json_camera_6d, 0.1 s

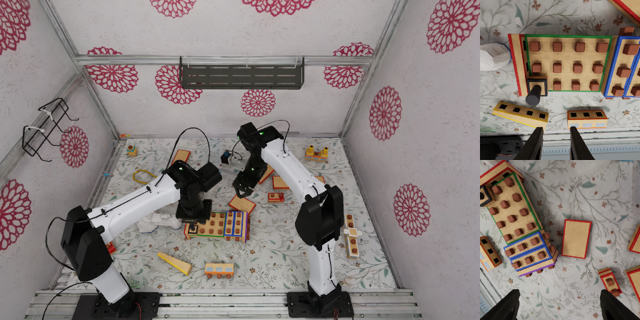R 19 91 837, -25 63 74, 47 -59 66, 82. L -137 200 798, 2 63 78, 100 3 -5, 28. Camera 890, -1 -63 -77
{"right": {"position": [0.019, 0.091, 0.837], "rotation": [-0.847, -0.512, 0.144, 0.468, -0.586, 0.661], "gripper": 0.082}, "left": {"position": [-0.137, 0.200, 0.798], "rotation": [0.059, -0.779, 0.624, 0.998, 0.033, -0.053], "gripper": 0.028}}

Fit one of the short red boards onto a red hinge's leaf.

{"right": {"position": [0.009, 0.105, 0.885], "rotation": [-0.834, -0.471, 0.289, 0.542, -0.597, 0.591], "gripper": 0.083}, "left": {"position": [-0.137, 0.200, 0.798], "rotation": [0.059, -0.778, 0.625, 0.998, 0.034, -0.053], "gripper": 0.027}}
